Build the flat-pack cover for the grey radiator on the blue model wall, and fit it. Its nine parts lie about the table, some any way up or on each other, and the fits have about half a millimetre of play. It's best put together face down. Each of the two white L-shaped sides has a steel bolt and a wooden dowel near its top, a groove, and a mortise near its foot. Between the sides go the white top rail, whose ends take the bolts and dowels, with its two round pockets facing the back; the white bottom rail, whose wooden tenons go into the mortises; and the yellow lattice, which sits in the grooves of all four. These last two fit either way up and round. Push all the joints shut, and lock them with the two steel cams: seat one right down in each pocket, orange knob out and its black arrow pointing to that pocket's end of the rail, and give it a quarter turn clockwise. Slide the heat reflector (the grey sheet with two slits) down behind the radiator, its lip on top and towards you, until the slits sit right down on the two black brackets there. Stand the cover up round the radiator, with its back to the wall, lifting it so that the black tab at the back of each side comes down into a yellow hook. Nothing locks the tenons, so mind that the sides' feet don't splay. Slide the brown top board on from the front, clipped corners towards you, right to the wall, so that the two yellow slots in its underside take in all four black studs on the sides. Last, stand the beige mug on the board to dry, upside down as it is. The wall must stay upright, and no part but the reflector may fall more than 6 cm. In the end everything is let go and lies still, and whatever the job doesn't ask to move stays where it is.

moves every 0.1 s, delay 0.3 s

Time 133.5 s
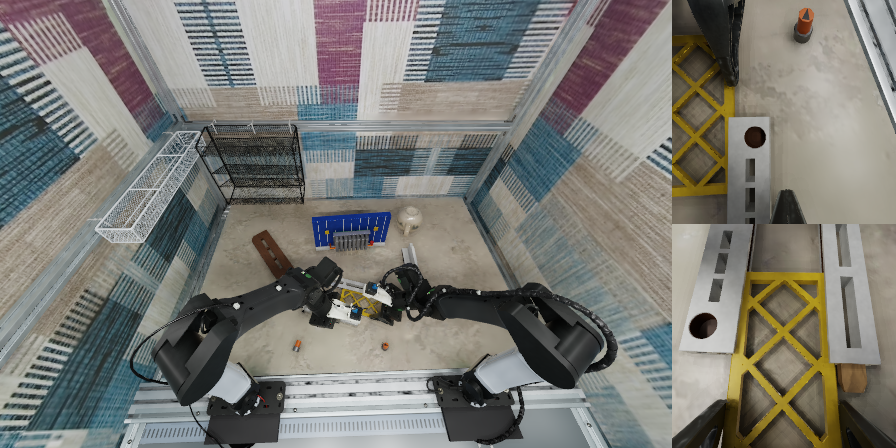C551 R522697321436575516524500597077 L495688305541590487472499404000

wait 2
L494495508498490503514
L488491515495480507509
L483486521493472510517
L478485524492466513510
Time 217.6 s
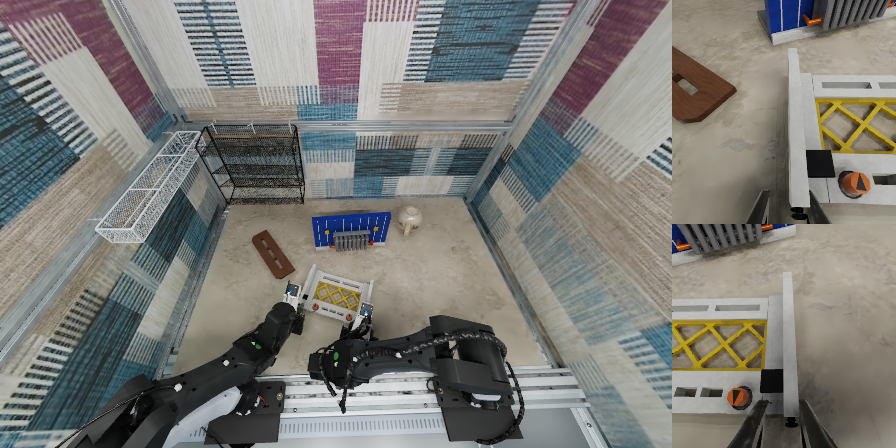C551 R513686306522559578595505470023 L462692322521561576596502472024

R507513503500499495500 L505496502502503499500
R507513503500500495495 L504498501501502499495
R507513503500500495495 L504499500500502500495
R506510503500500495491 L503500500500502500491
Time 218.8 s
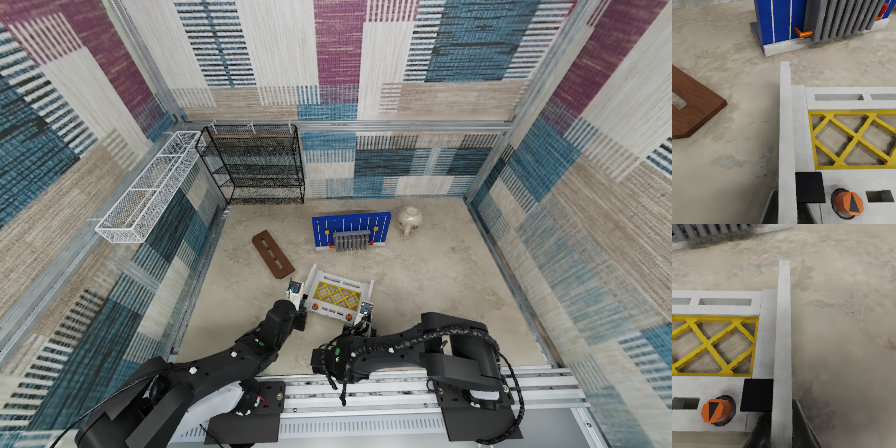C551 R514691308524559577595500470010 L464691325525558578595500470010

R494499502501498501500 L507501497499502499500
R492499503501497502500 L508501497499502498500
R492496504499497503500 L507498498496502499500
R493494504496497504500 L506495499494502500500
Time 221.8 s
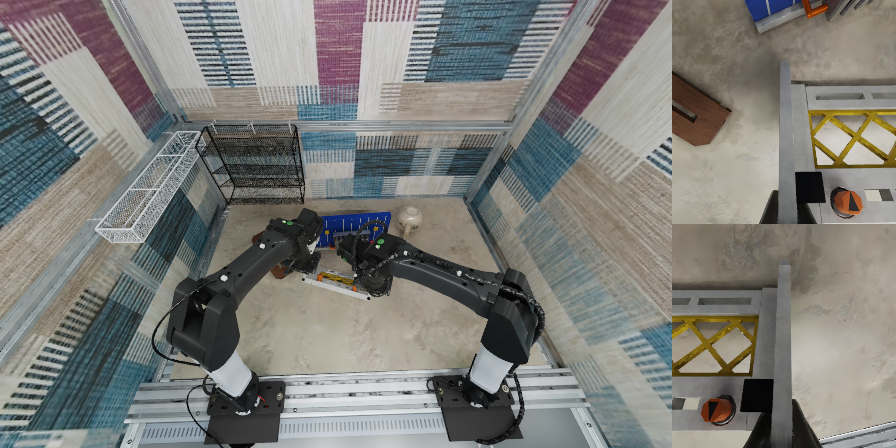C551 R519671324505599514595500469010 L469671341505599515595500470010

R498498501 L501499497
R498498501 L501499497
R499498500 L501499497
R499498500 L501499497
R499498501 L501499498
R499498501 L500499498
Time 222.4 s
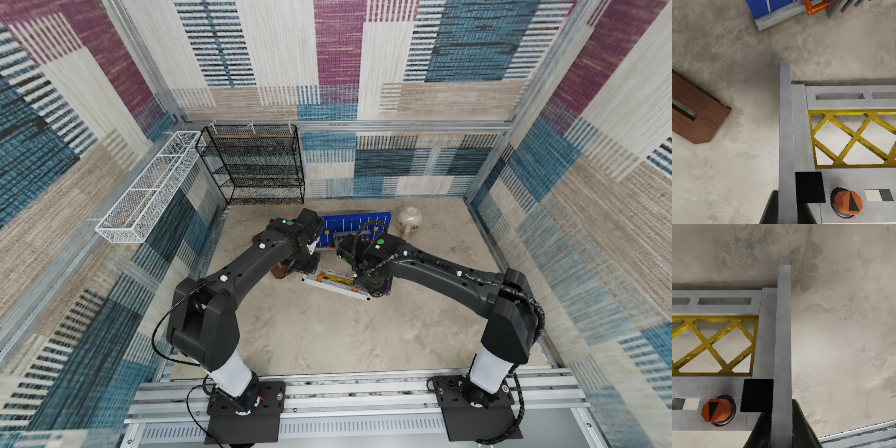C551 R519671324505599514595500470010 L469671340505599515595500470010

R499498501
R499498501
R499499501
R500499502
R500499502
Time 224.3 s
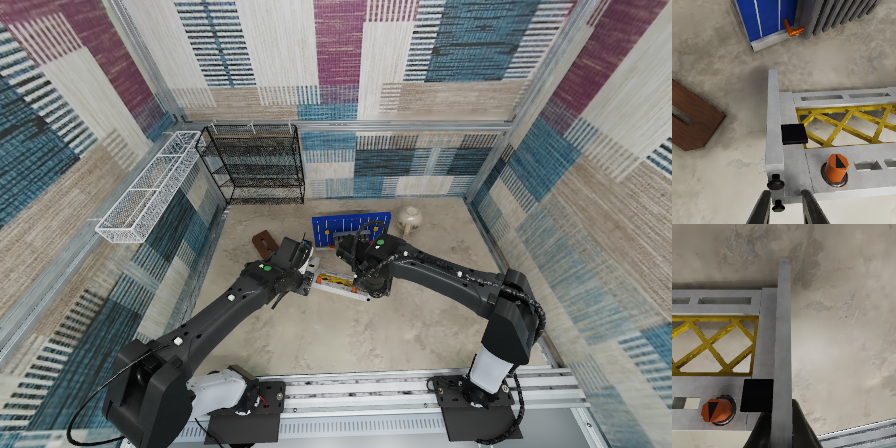C551 R519670324505599514596500471010 L469671333521584549594496466023

R498500498 L502493525538494491500
R497500497 L500491522538494491500
R497500496498499502500 L499489519529494493500
R496500495497498502500 L498488517519494496500
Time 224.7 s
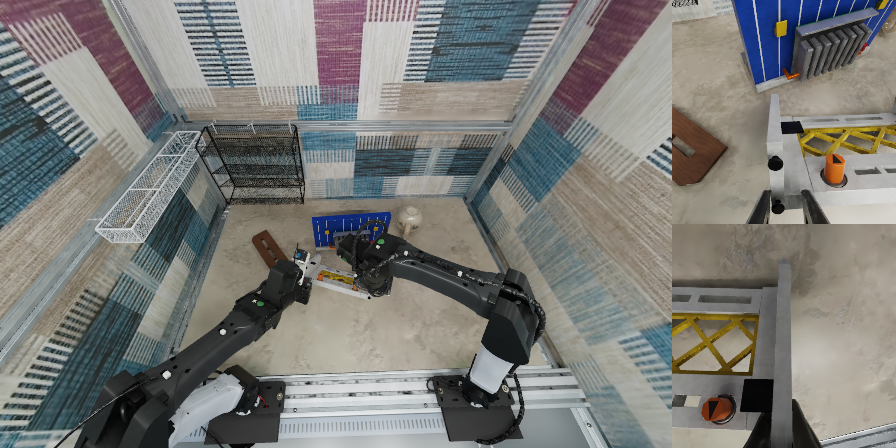C551 R520670325506598516595499470010 L470672335529564571594497465023

R496500495497498502500 L498488515512495498500
R496500495498498501500 L498489513509495499500
R497500496498497501500 L497491512508495499500
R497500496499497501500 L497491512508495499500
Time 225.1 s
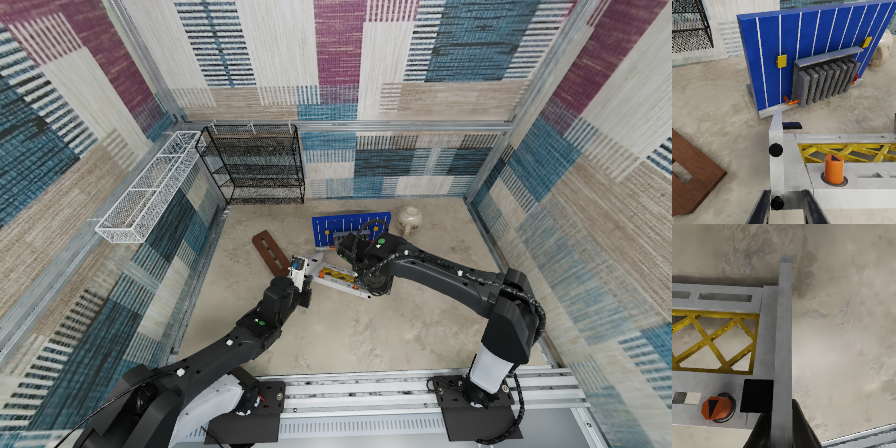C551 R520670326506599516595500468010 L470672337532546583594499465023

R497500496499497501500 L497491510507495499500
R498500496498497500500 L497491508506496499500
R499500495498497500500 L498491506505497499500
R499500495498497500500 L498491506505497498500
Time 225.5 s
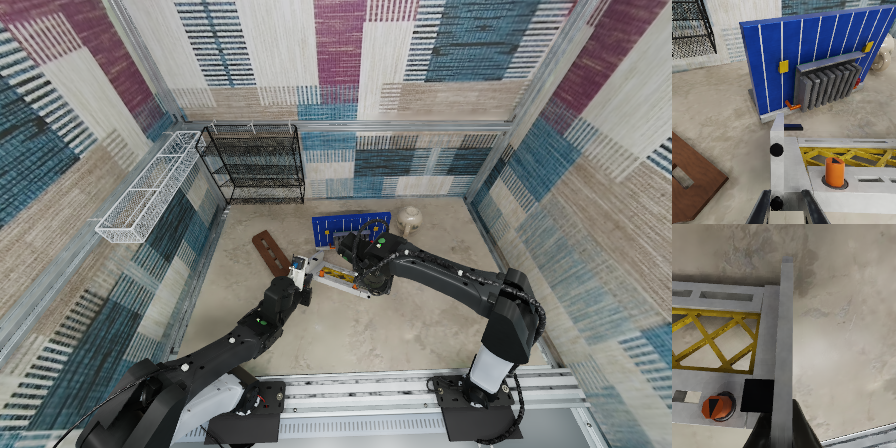C551 R520670326505599516594501467010 L470672339531544585594500466023

R499500495498497500500 L498492506504497498500
R499500496499497500500 L498492505504498498500
R500500496499497499500 L499494504503498499500
R500500496 L499495503
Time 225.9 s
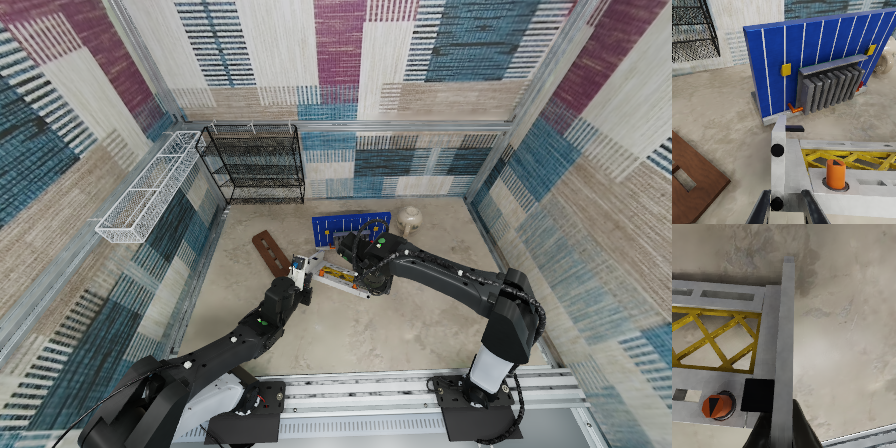C551 R519670326504599516594501467011 L470671340529542586595501468023

R501500497 L500498501
R506500504501504498500
R509499510503506498500
R509500510503506498500
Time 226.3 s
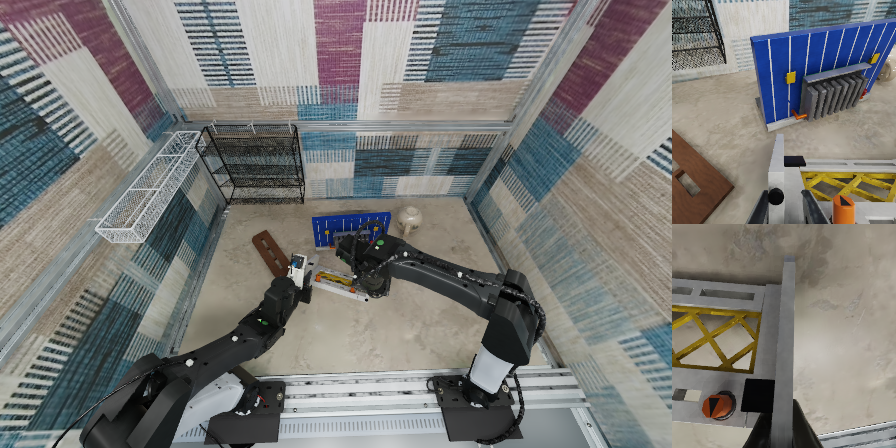C551 R517670323502599513597501474011 L469670341528539588595501470023

R508499509503506498500
R506500507503505498500
R505500506502504498500
R505500505502503498500
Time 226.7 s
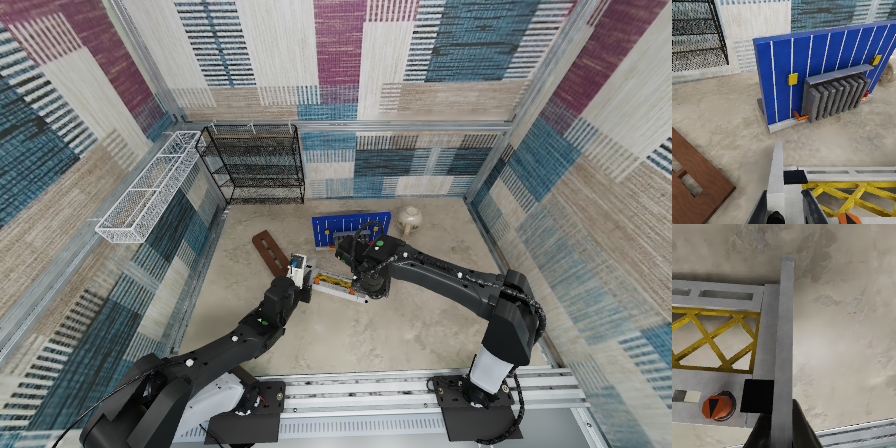C551 R517670322502599512597502474010 L469670341527539588595501470023

R504500505502503498500
R504500505502502498500
R503500504502502498500
R502500503
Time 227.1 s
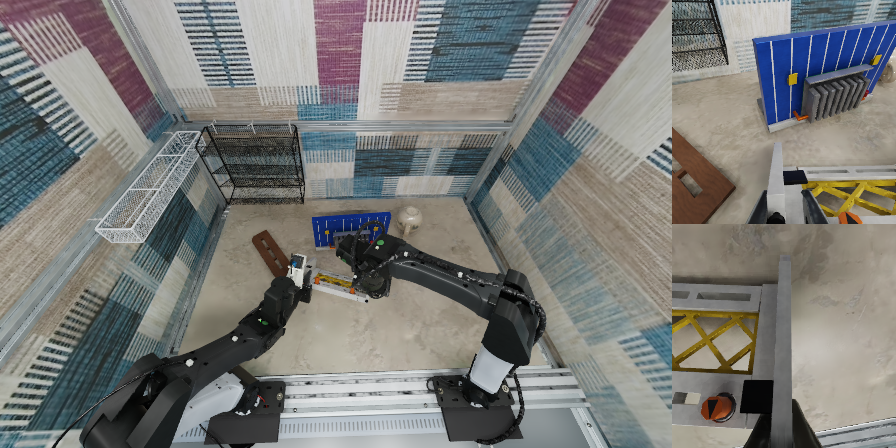C551 R518670323502599512596501472010 L469670341527539588595501470023

R501500502
hold
hold
hold
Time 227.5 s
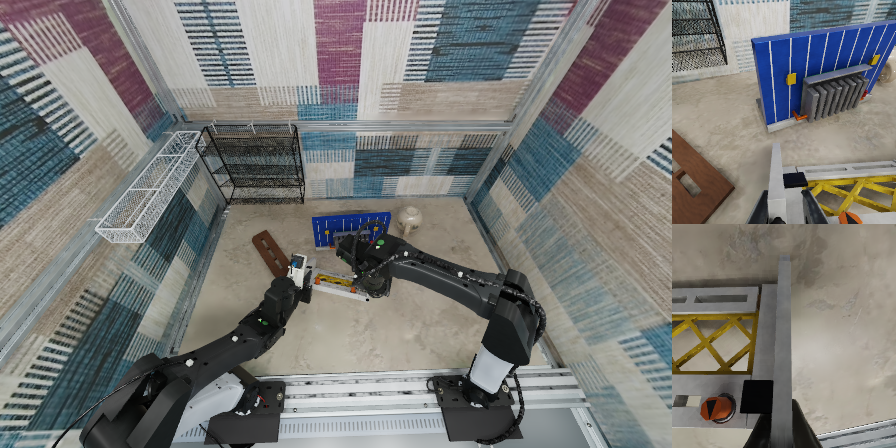C551 R518670323503599513596501471010 L470670341528539588595501470023

hold
hold
L499502499499500500500
L499503499498501500500
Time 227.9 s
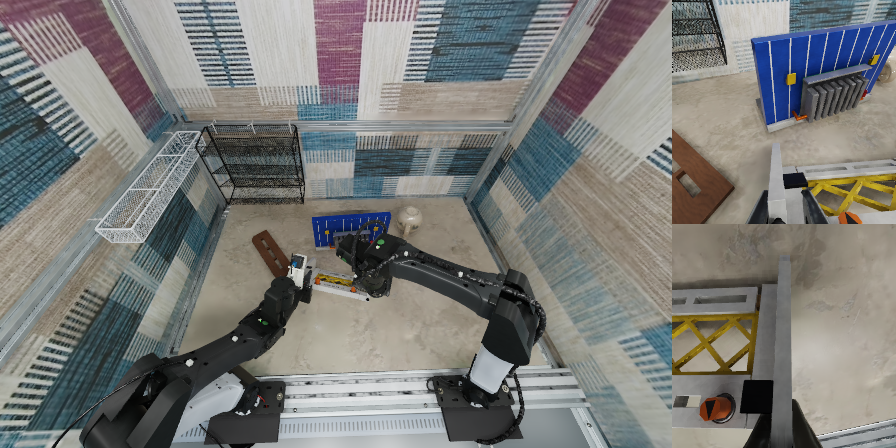C551 R519670324504599514596501471010 L470670341528539588595501469023

L498501500499500500500
L498499502500499499500
L498499501
L499499501
L499499501
L499499501
L499499501500499499495
L498499501500499499495
L499499501500499499491
L500499501500500500491
L500499501500500500492
L501499500500501500494
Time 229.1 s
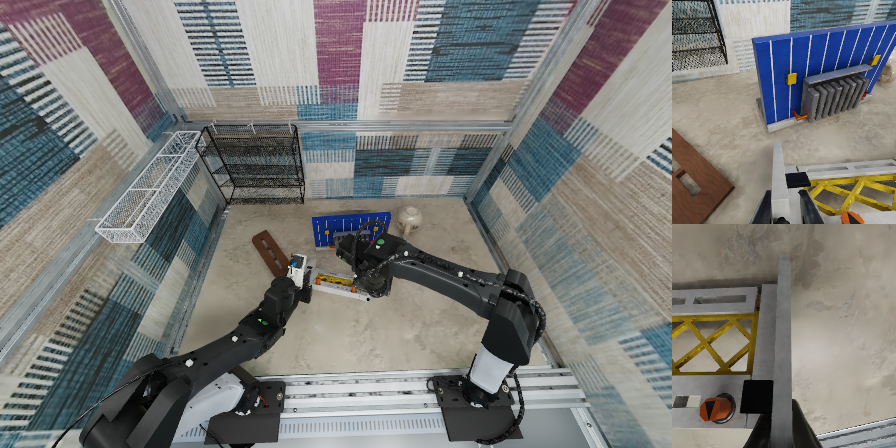C551 R519670324504599514596500471010 L469670341527539588595501470018

L502499500500501500494
L502500500500502501495
L502500500500502501495
L502500500500502501495
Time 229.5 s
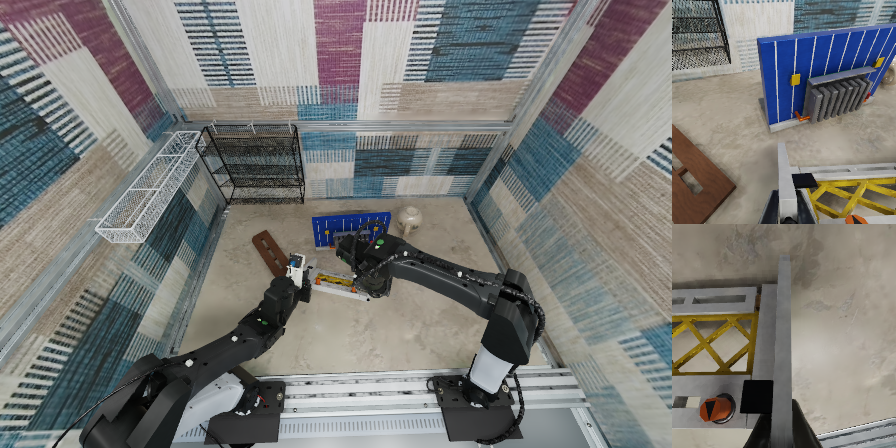C551 R519670323505599514596500471010 L469669341526539588596499472011

L502500500500502501506
hold
hold
hold
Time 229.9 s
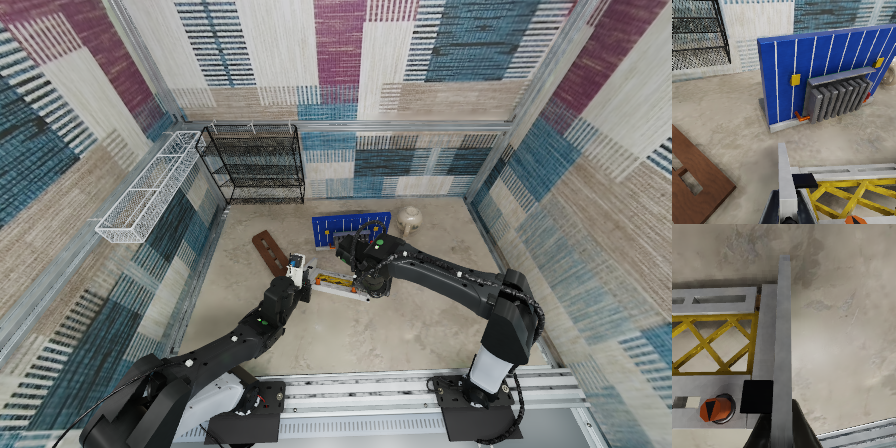C551 R519670323505599514596500471010 L469669341526539588596499472010

hold
hold
R500500501500500501514
R500500501500500501514
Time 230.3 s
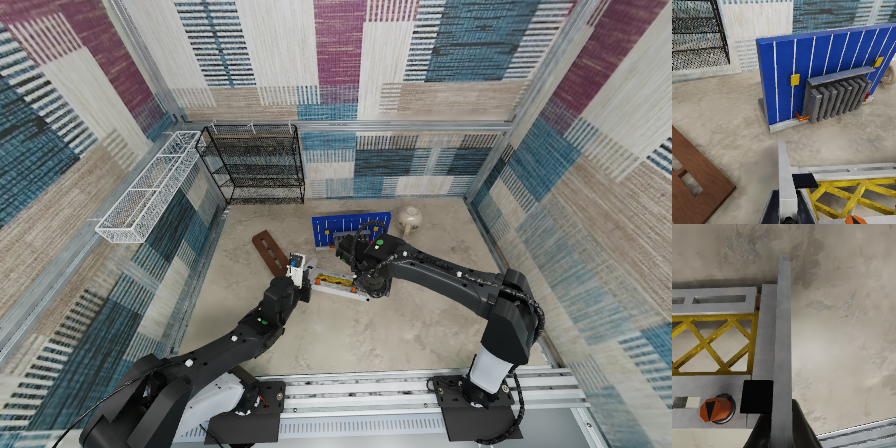C551 R519670323505599514596500471010 L469669341527539588596500471010

R501500499509500498509
R503501496517499493500
R506502496525500490500
R507500498530500488500
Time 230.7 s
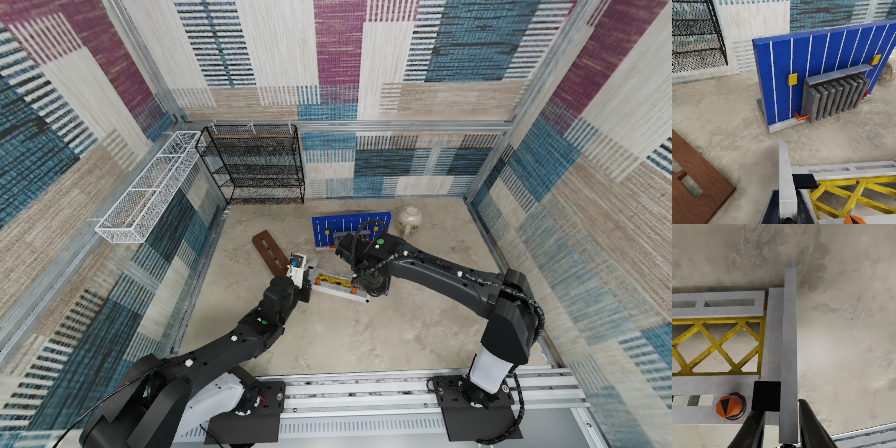C551 R517670325502599516595503470023 L469669341528539588595501469010

R507499500531501489500
R508498502532502489500
R509497503533502489500
R509496503534502489500
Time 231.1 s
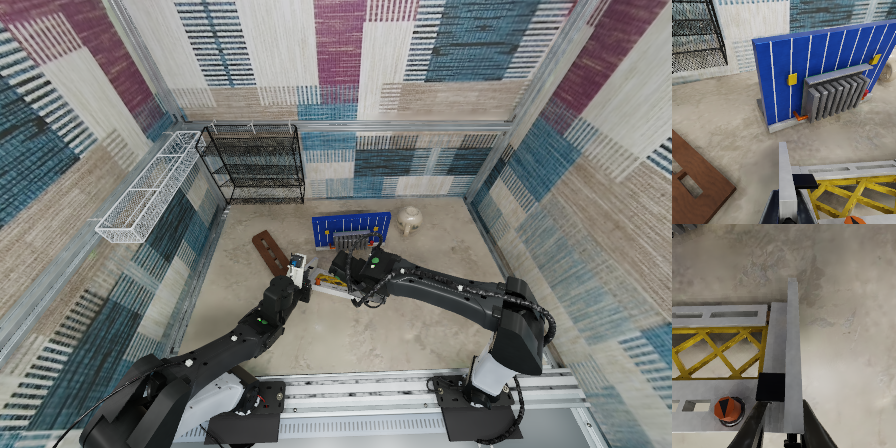C551 R517671324510592537596501472023 L469669341528539588595502469010

R509494503535502489500
R509494504535502489500
R510496504535502487500
R510498503535502485500
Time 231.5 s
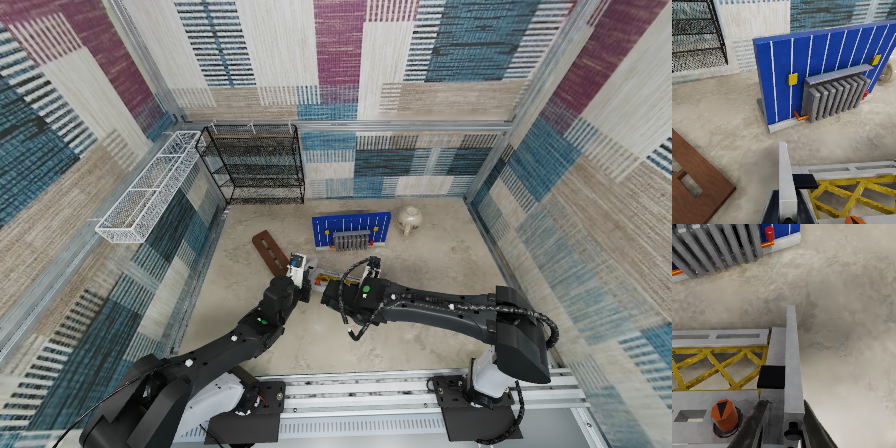C551 R517670324518573566596502471023 L469669341528539588595501470010

R510499502526501488500
R510499501517500491500
R509498500509500494500
R509499499506499493500
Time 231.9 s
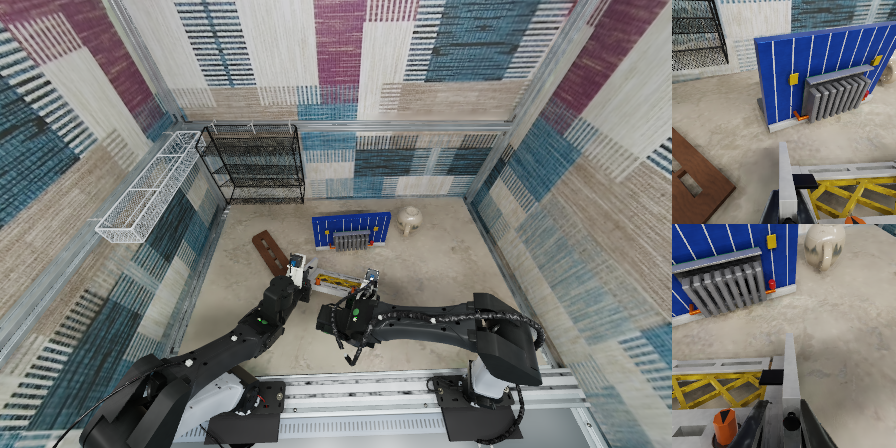C551 R517670324524551583595503470023 L469669341527539588595500470010

R509500498504499492500
R509501498504499492500
R507502497502499493500
R506504496500499493500
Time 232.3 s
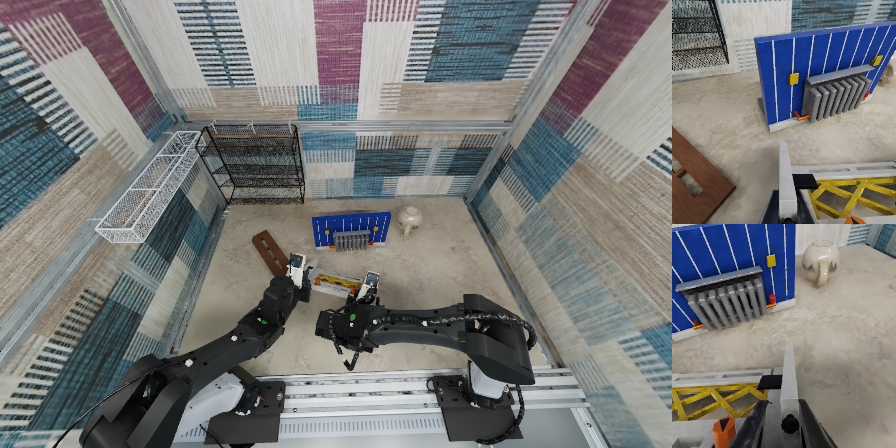C551 R518669325525543587595506469023 L469670341527540588595500470010

R505504497499499494500
R504504498498500496500
R503502499
hold
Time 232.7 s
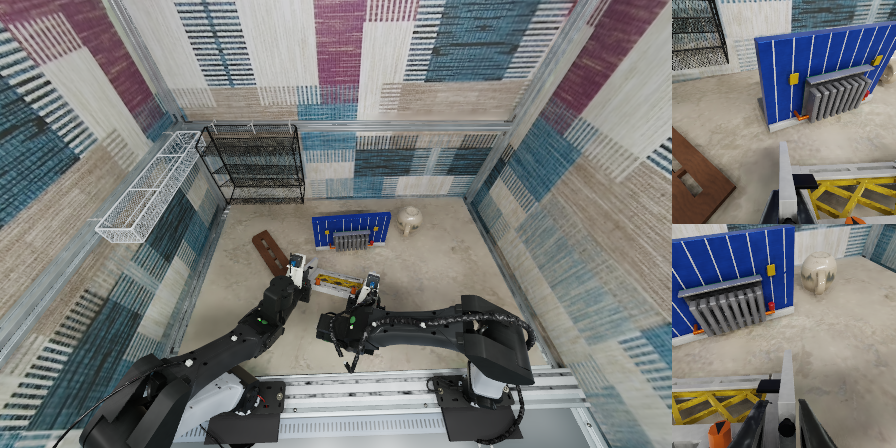C551 R518668325526539588595504470023 L469670341527540588595500470010

hold
hold
hold
hold
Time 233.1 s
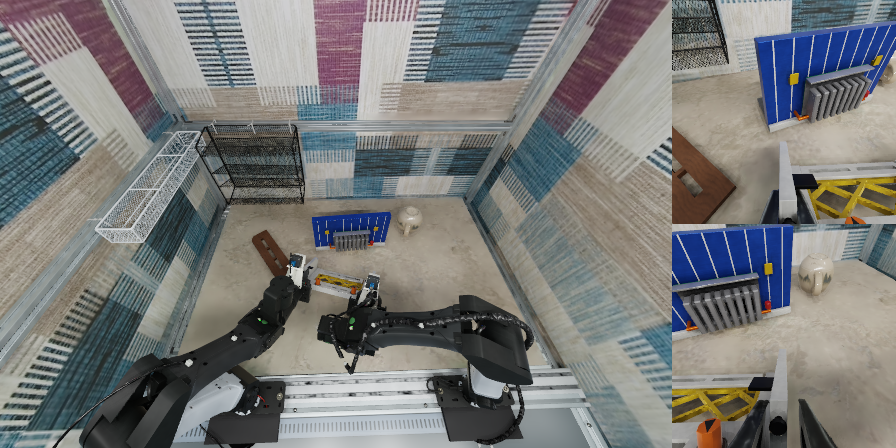C551 R520669325527539588596500470023 L469670341527540588595500470010

R499502500502499500500 L501499500
R499503501504498499500 L501499499
R498504501506497499500
R498504502508496499500
R496501502507496499500
R496500502504497500500
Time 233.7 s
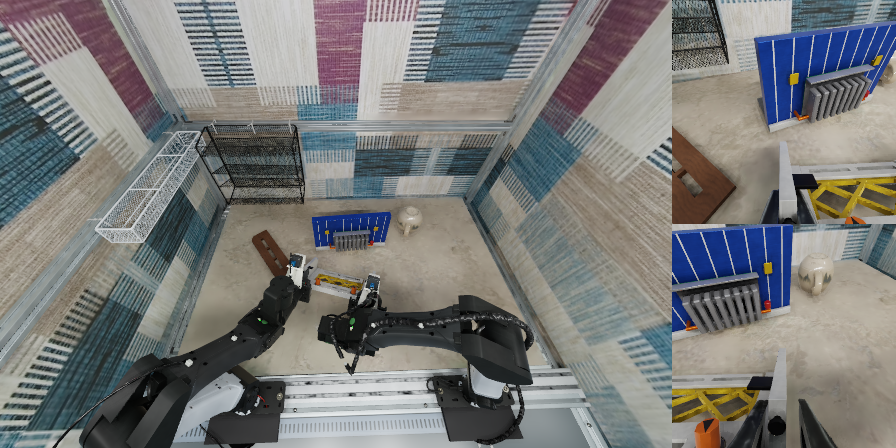C551 R520670325527538588596500471023 L469670341527540588595500470010

R497500501
hold
R500500500501500500495
R500500500501500500495
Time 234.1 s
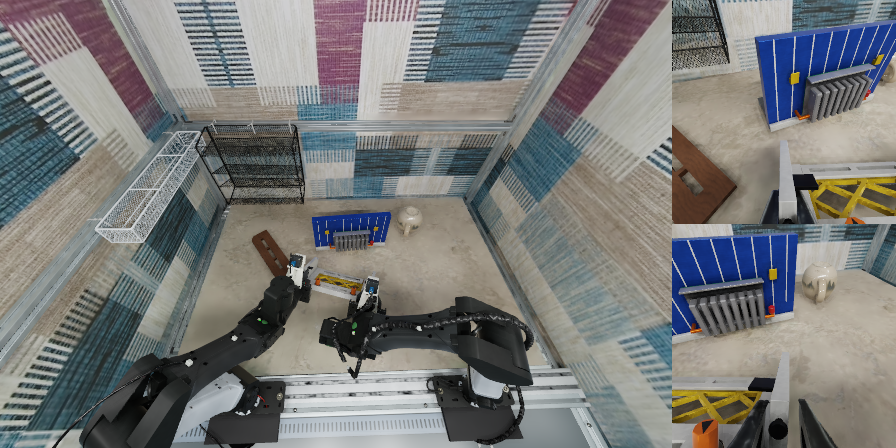C551 R519670325525533591596501474023 L469670341527540588596501471010

R501500500501500500491
R501500500500500500491
R501500500500500500492
R500500500500500500495
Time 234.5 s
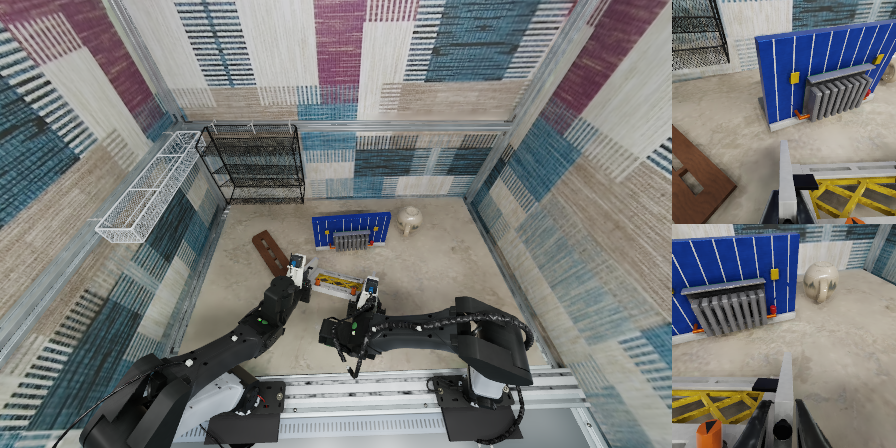C551 R519670325524532591596501474017 L469670341527540588596501471010

R500500500500500500495
R500500500500500501495
R500500500500500501495
R497500501500499501506 L503499499500501499500
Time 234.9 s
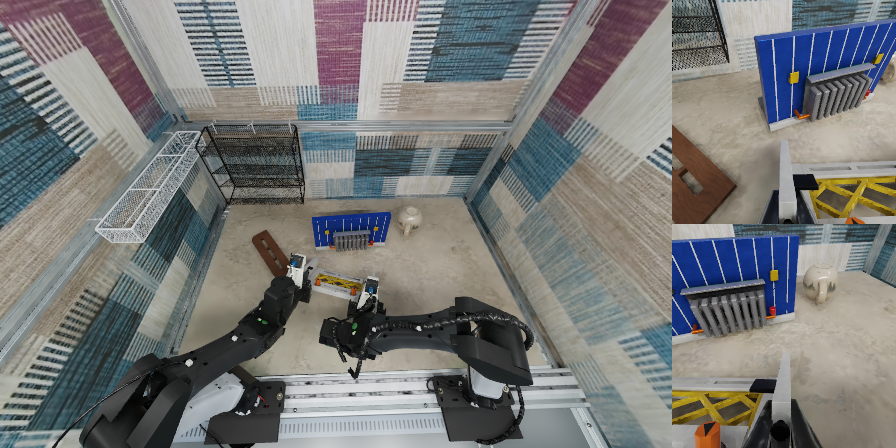C551 R519670325525532592597500474010 L469670341527540588596501471010

R495500501500498501500 L506499498500502498500
R493500502 L508499498500503498500
R492499502500497502500 L509498497500503498500
R494495505497499504500 L509494500498503498500
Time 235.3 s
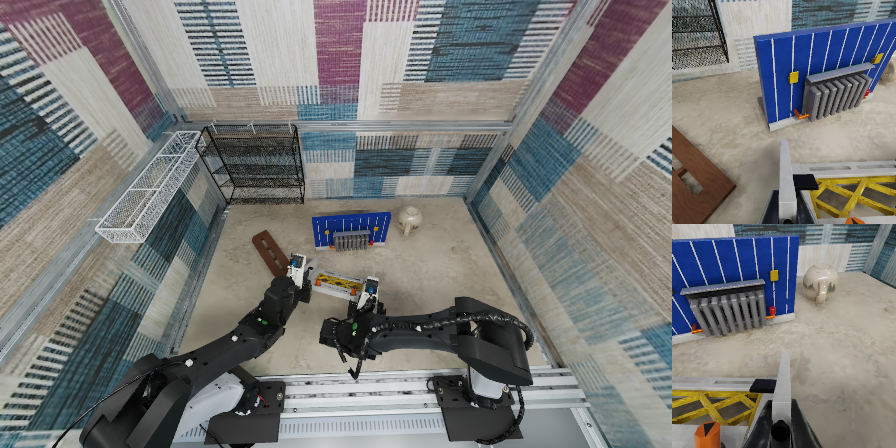C551 R519670325524531592597499475010 L469670341527540588596501470010

R496490507494500506500 L509490503497503498500
R497485512488501508500 L510485509492503499500
R498481515483501510500 L512481514489503500500
R498478520478501511500 L512480519484503502500
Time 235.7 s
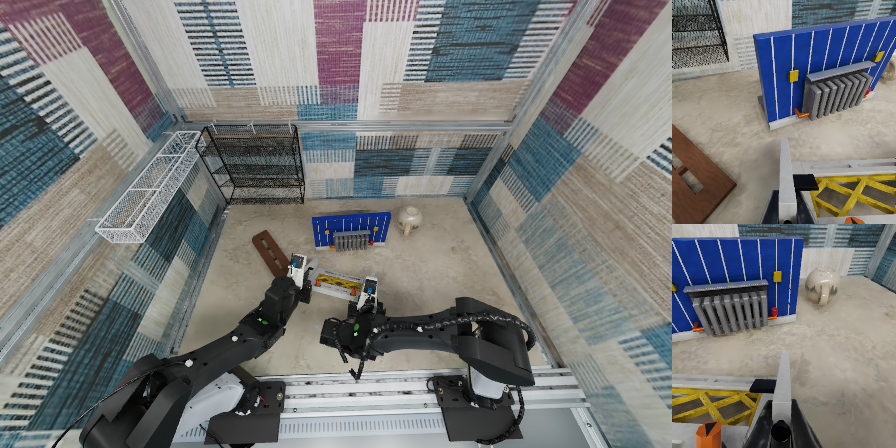C551 R519670326524531592597497476010 L469670341526542587596501471010

R500476524475501511500 L514482522481503502500
R502478527472500510500 L516486525477503503500
R502480528471499511500 L517489524475504503500
R501485526470497512500 L517493523474504503500
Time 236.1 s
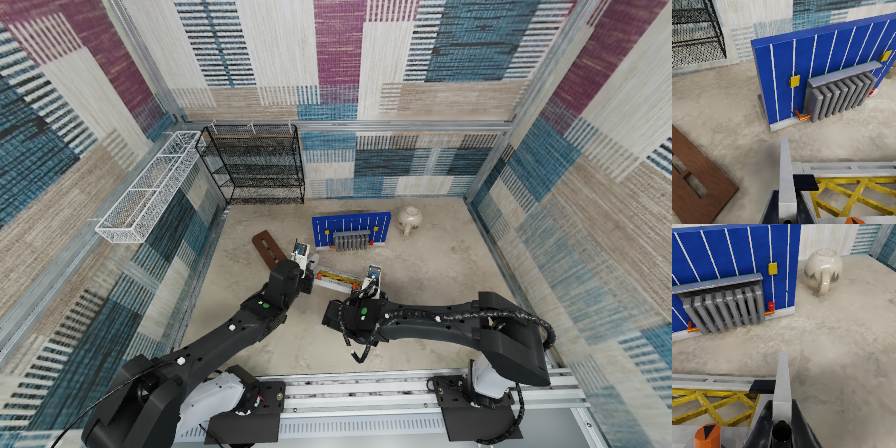C551 R520667330524546585596500473010 L470665345524552582596502471010

R500488524470496512500 L516496520473504503500
R499492523472496513500 L515500517473503504500
R496497522473496512500 L512504515473502504500
R493502518476496512500 L508508509475502504500
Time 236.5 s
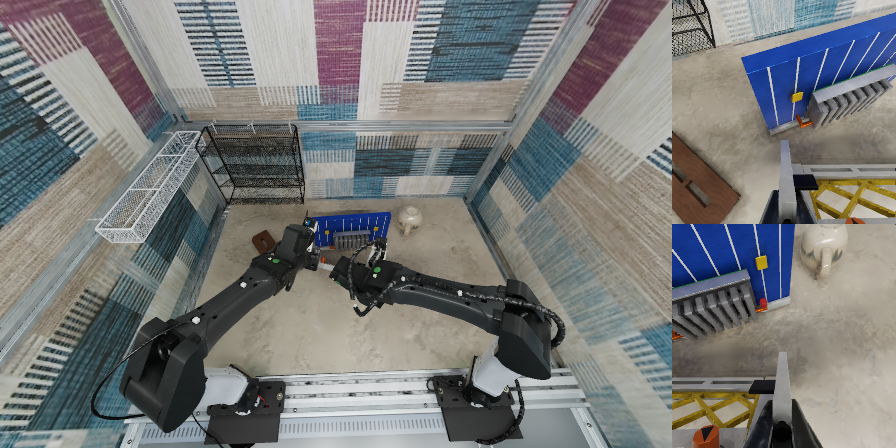C551 R525662341522572566595499469010 L475660358519573565595501470010

R491504514478496512500 L506510505477502504500
R489503508483496511500 L504508499481502503500
R489501506487496510500 L504505497485501501500
R488499502492497509500 L502503493490501500500
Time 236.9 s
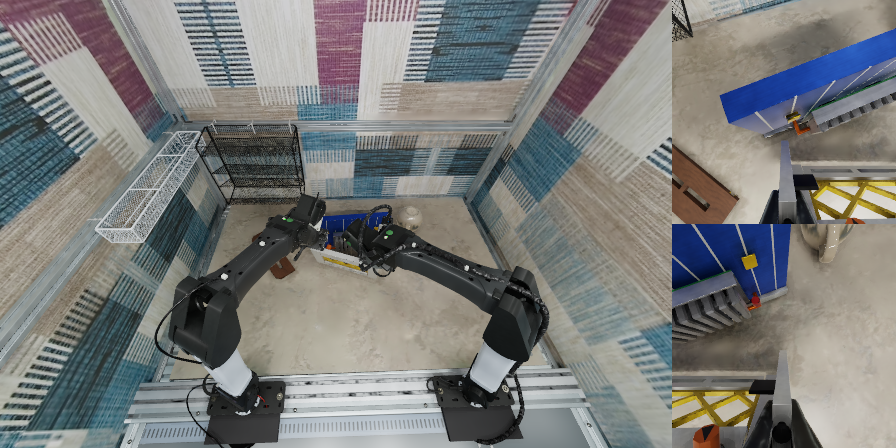C551 R528661349518586547595498469010 L478661366515587548595500470010

R487497501495497508500 L502502492493501499500
R487496502497498507500 L502501493495501498500
R488495503499498507500 L503500495496501498500
R488494505500499506500 L504499497497501498500
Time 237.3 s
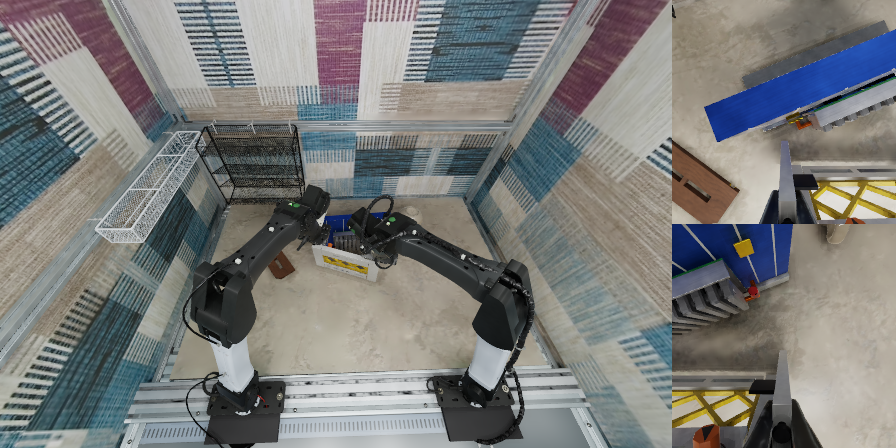C551 R528663349514591539595498470010 L478662366512591539595500470010

R489494505500499506500 L504499498497501498500
R489494505500499506500 L504499498498501497500
R490496504501499506500 L505500498498502497500
R491497503501499505500 L505502497498502497500
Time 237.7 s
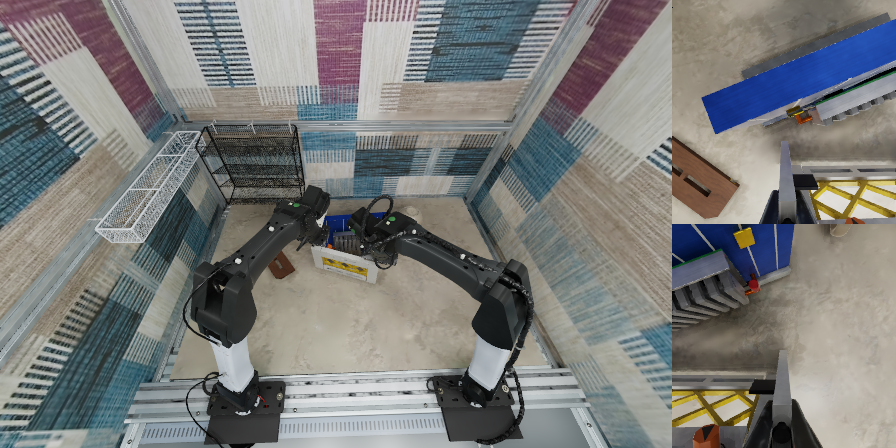C551 R528663349514592537596498471010 L478662366512592538595500470010

R492497503502500505500 L505502497499502498500
R493497504502500504500 L506501498
R493497504502501504500 L506501498
R494497505503501504500 L505501499
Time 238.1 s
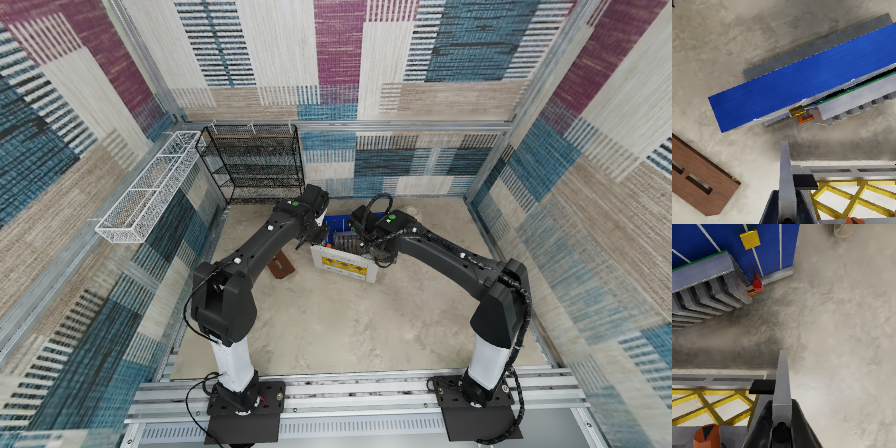C551 R527662349512592536596498472010 L477662365512592537595499470010

R494496505503501503500 L505501499
R494496505503501503500 L505501499
R495496505503501503500 L505501499
R495496505503501503500 L505501499
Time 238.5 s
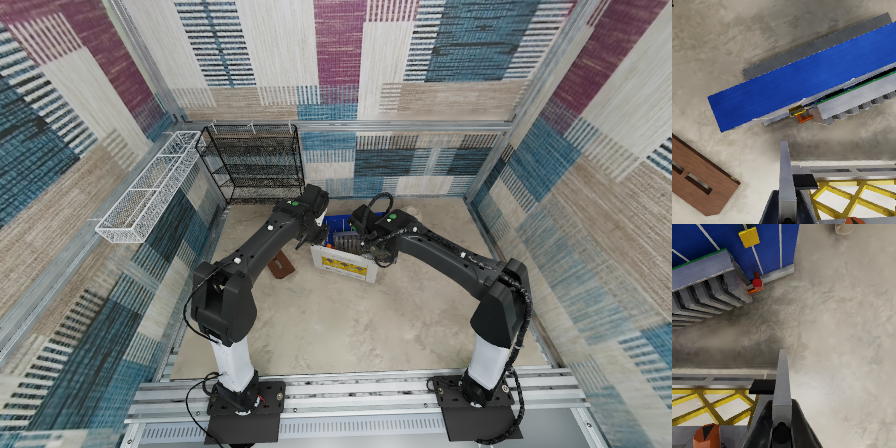C551 R527663350512593535596499471010 L477662365512592537595499470010

R500497501502495504500 L509502485498495497500
R505498497501489505500 L512504471496490496500
R510499493500484504500 L515505458495485496500
R511494489500480504500 L516498450496481497500
R506490492502480504500 L513490453499479498500
R501490496503481506500 L508489458500479499500
R496493498503484506500 L504491466500482499500
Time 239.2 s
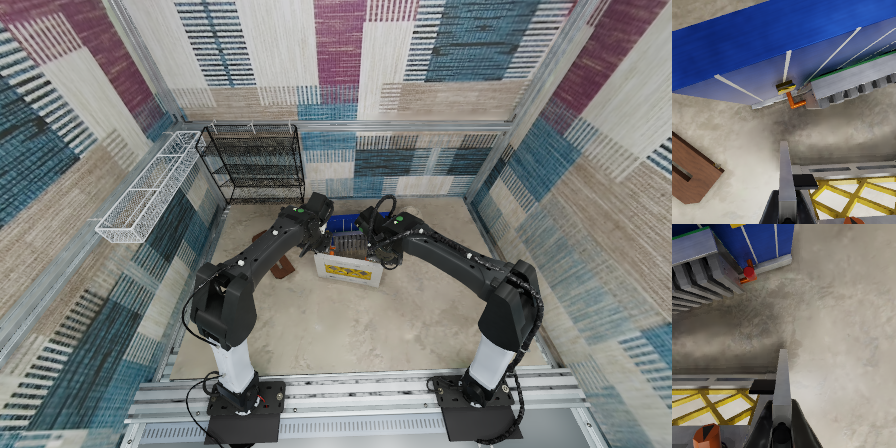C551 R532665347509594532598498480010 L481667358511594532597496477010

R493498498503486507500 L503494471500485500500
R492499499503488507500 L502496475501487500500
R492499499503489507500 L503495478501489500500
R491497500503491506500 L502494483502491500500
